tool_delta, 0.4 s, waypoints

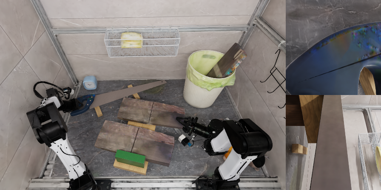R 176 727 429, -87 0 49, 0 -100 0, 19. L -424 805 590, 32 77 55, 91 -41 4, 27. Camera 876, -1 77 64, 100 2 0

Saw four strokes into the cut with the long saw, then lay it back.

R500500500500500500481 L596586393497533543473
